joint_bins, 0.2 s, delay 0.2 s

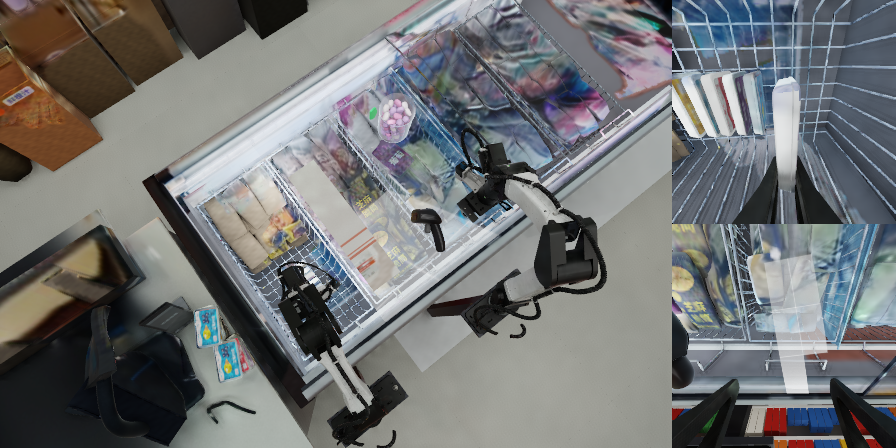R joints -27 97 58 -51 1 -27, 249 -357 452, 0 -1 -100, 1 -100 1, 93. L joints -5 146 65 -14 -1 85, 319 201 216, -7 2 -100, -100 1 7, 15. Camera 229 166 1620, 18 -14 -97, -60 -80 0

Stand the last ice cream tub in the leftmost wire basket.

128 128 128 128 128 128 255 128 144 136 136 128 128 34
